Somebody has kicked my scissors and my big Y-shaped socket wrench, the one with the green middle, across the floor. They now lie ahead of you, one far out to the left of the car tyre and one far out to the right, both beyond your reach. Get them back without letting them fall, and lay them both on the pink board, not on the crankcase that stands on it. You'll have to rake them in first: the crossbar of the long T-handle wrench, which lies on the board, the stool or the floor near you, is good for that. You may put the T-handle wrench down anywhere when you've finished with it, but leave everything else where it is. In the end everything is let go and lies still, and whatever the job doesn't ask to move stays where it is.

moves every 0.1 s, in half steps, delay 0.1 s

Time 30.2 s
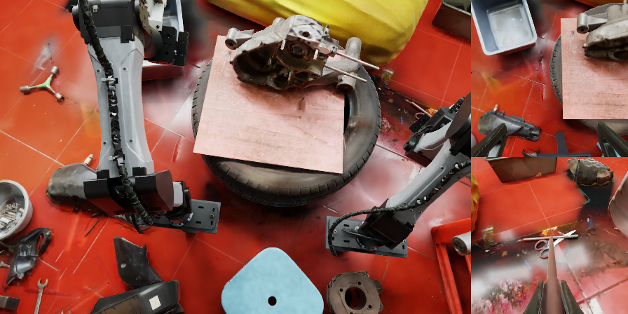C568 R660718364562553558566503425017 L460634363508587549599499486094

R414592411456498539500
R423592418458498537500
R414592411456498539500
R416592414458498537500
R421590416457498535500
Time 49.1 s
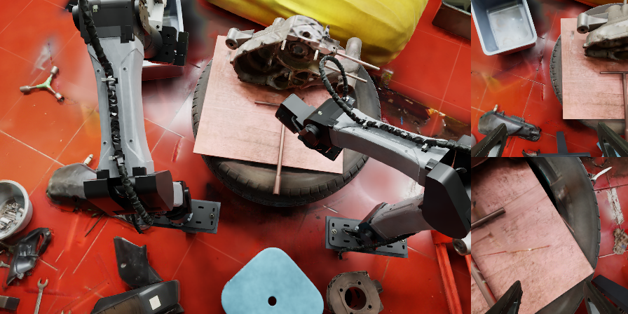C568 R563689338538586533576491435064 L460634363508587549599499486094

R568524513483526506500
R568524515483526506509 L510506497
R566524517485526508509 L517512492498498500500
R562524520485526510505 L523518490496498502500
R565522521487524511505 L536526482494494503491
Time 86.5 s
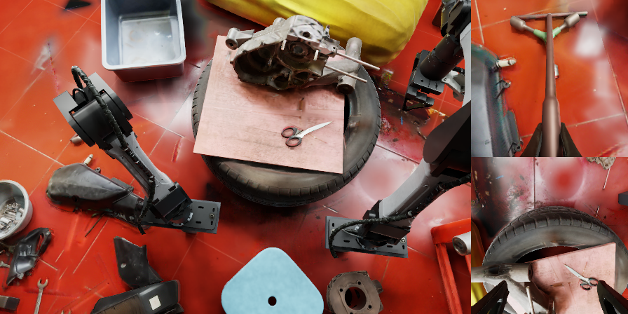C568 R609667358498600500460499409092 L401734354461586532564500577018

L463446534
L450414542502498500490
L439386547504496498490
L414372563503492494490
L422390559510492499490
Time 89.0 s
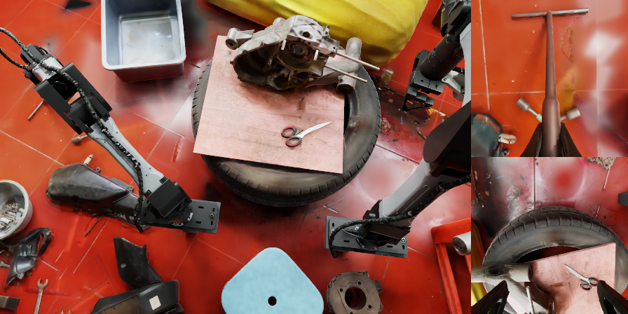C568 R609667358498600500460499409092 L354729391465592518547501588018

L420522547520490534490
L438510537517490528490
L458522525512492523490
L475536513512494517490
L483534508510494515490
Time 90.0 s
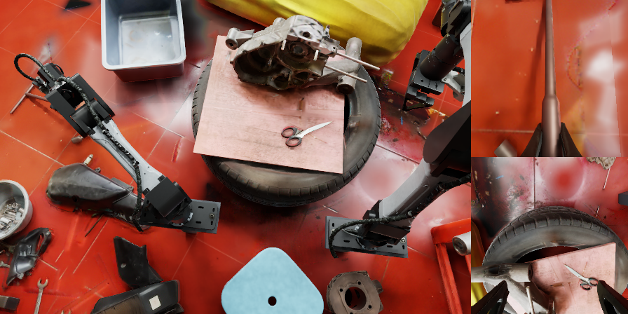C568 R609667358498600500460499409092 L346749395450583523544501590018

L508564495504496504500
L506566495502496504500
L504566498502496504500
L500554500502496504500
L498542500
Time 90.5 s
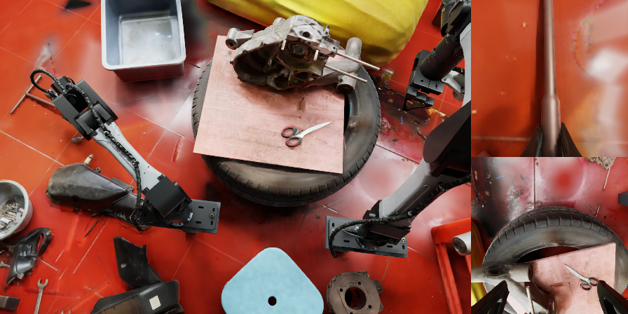C568 R609667358498600500460499409092 L349763393450583524544501590018

L494518503502496502507
L492502505
L492502505502496502514
L494502505502496504512
L494502505502496504507
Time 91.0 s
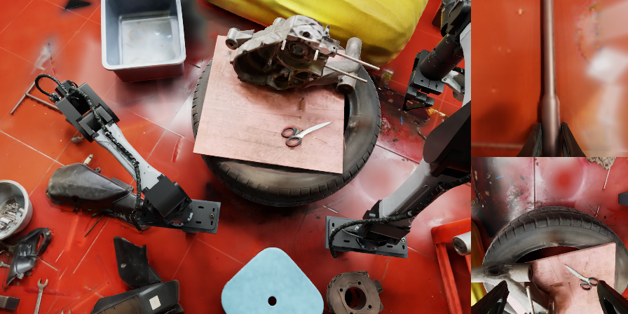C568 R609667358498600500460499409092 L349766393450583523543501590026

L494502505
L494502505
L496502504
L498500502500500502514
L500500500500500500514
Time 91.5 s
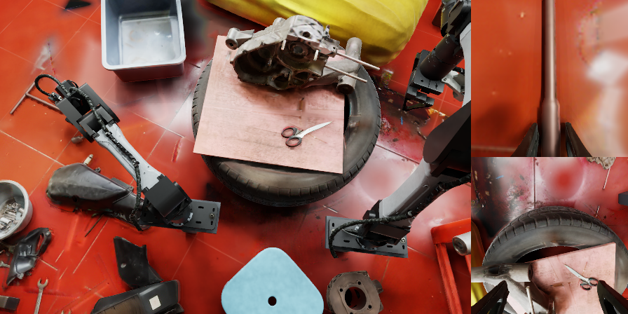C568 R609667358498600500460499409092 L348766393448582523542501591033

L502478500500500500509
L502456500
L508422497500502496500
L513388495497504492500
L529380487495506487506
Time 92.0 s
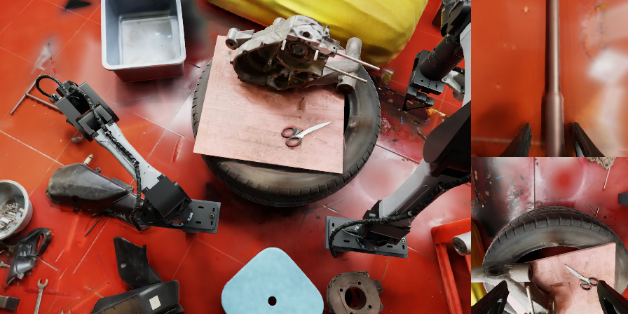C568 R609667358498600500460499409092 L351766390450584521541502591045

L535378486496510482506
L525404493499510486500
L540438482496512480505
L557466466491512475505
L566474457487514471500
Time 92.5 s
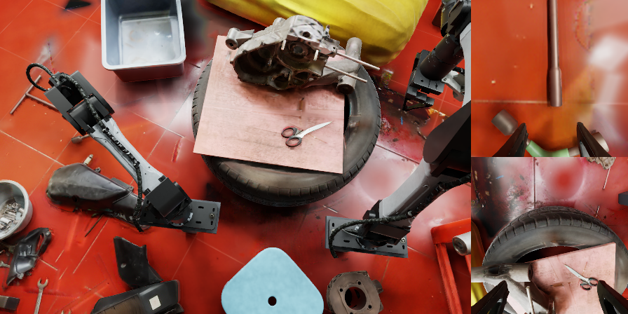C568 R609667358498600500460499409092 L358755386460590518544502590054

L559468466489514473500
L544458477496512478500
L537456484498510482500
L529458487499510486500
L521458490499508488500
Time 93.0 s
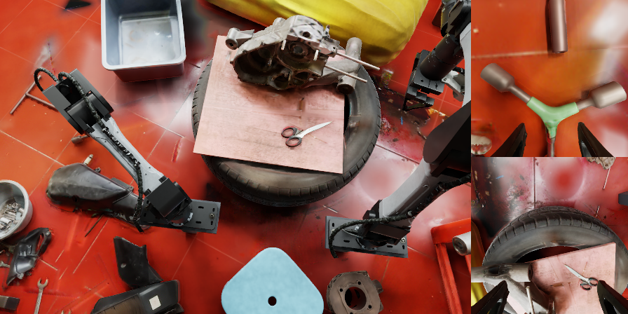C568 R609667358498600500460499409092 L370758378477597510549503587055

L513458495501508492500
L508456497503506494500
L506456499504506496500
L504456500504506496500
L504456500504506496500
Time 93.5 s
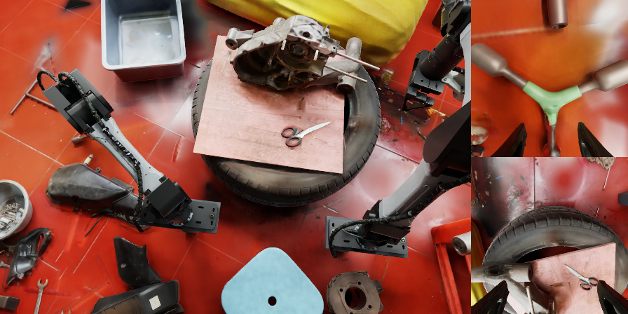C568 R609667358498600500460499409092 L375760375483598508551502586055

L504456500504504496500
L502454500504504498500
L496452504
L493450507506504499500
L491450509506504501500
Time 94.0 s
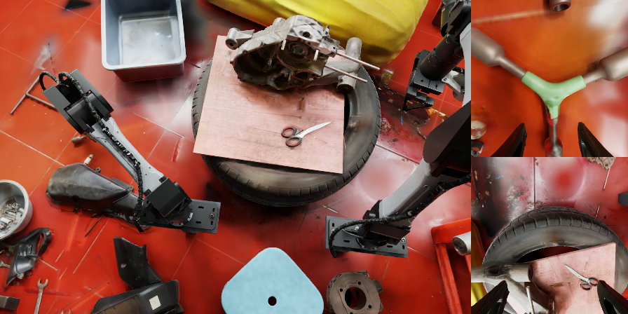C568 R609667358498600500460499409092 L377760373485599506552503585055

L489450509506504501500
L489450509506502501500
L487454511506502501500
L489468507
L496488500
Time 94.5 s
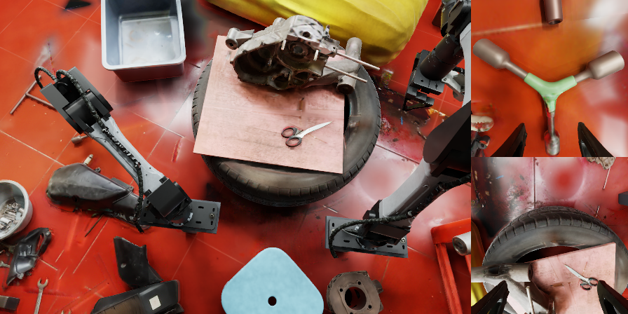C568 R609667358498600500460499409092 L375755375485598509553501585055

L502502496
L506506495
L504506498
L502506498
L502504500
L502504500
L502504500
L502504500
L500504500
L502504500
L502504500
L502504500
L502504500
L502504500
L502504500
L502504500
L502504498
L504510498
L506516495
L506518495
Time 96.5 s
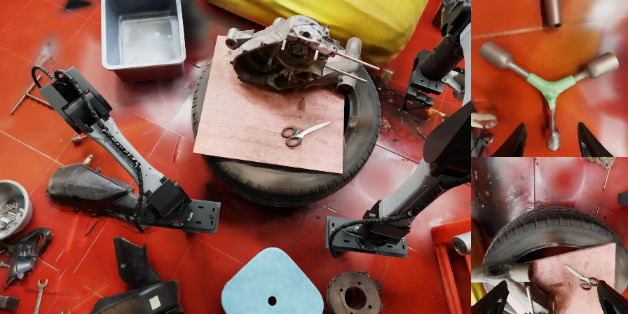C568 R609667358498600500460499409092 L375754375485598509553500585055

L506522495
L504526496
L506526495
L508528495
L508528495
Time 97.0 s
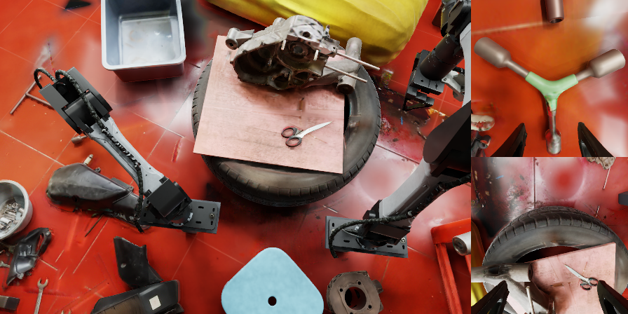C568 R609667358498600500460499409092 L376756374485599509553500585055

L504526496498500498500
L504528496
L506528495
L502522500
L498520502
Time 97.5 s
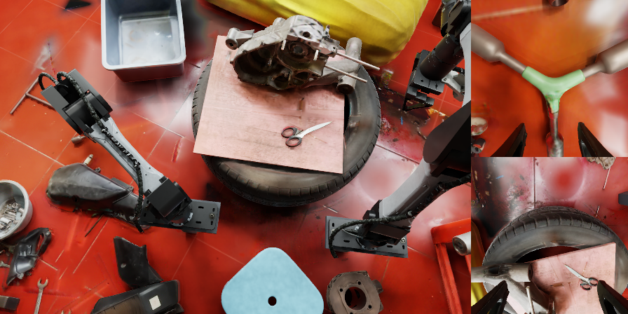C568 R609667358498600500460499409092 L378760373487599507553501585055

L496522502
L498522502
L498524502
L496522504
L493520507
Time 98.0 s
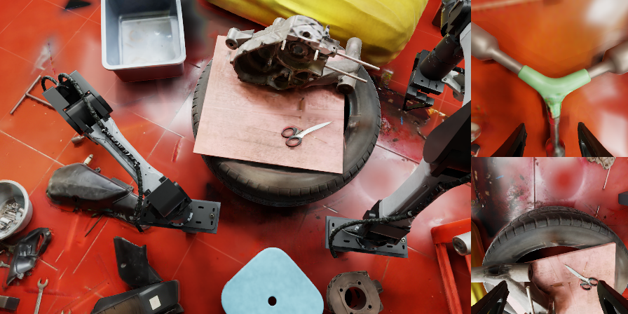C568 R609667358498600500460499409092 L378763372487599507553501585055

L493520509
L491520509
L491518509
L491518509
L491520509
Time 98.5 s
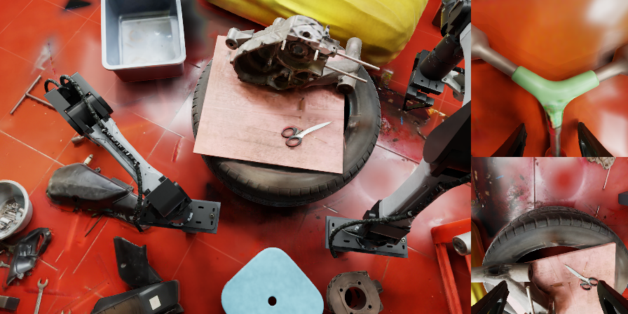C568 R609667358498600500460499409092 L378766372487599507553501585055

L491518509
L500500500500500500500
L500500500
hold
hold
L498500500500500500460
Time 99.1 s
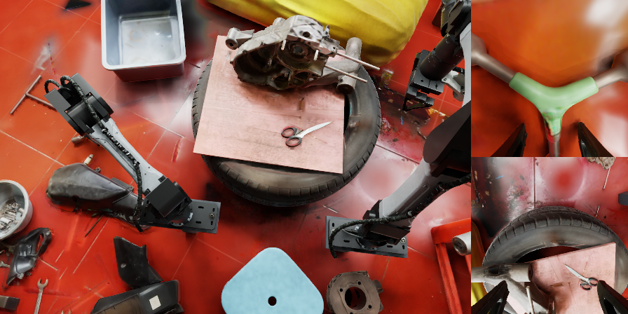C568 R609667358498600500460499409092 L378767373487599508553501585055

L500500502500500500460
L500500502500500500465
L498500502500500500484
L498500500500500502487
L498500500500500502487
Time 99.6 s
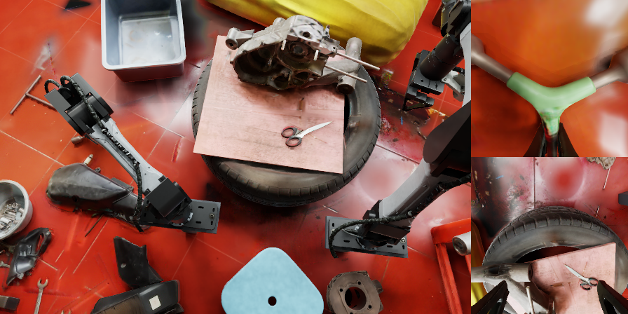C568 R609667358498600500460499409092 L378767373487599508553500585014

L498500500500500502487
L498490498
L498480500
L498456500
L498432500
L496408500
L487386509
L476398523507500509490
L472418525509500511490
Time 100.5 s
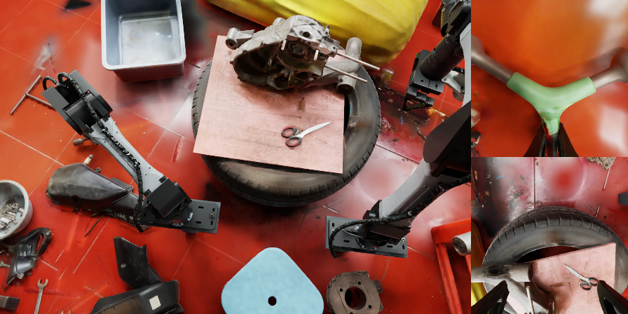C568 R609667358498600500460499409092 L381760369491600504553502585014

L476446521509500509490
L481460514507500507490
L484462516507500507490
L484462518507500507490
L482464518507500507490
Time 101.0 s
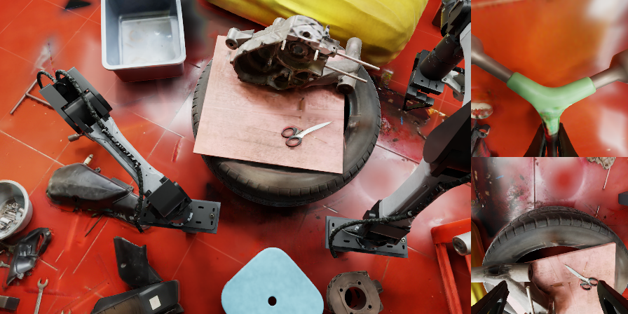C568 R609667358498600500460499409092 L380756371490599505553501585014

L484468516507500507490
L487480511505500506490
L494494505
L498504500
L500506498
